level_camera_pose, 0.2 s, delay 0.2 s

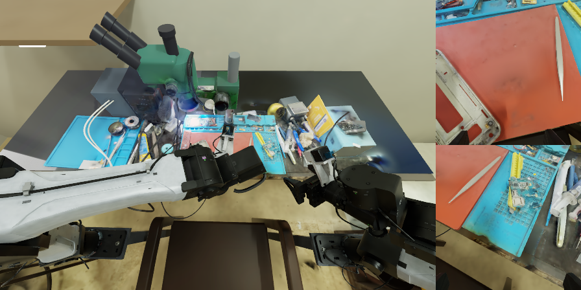R 245 443 140, -32 69 65, 90 1 43, 94. L 17 448 189, 13 80 58, 98 0 -22, 62. Camera 541, -1 87 48, 100 1 0
R561611285468569565590501543094 L504612297513580558598500478062

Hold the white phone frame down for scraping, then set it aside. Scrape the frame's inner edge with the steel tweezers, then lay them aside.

L491609290511580559598501480081
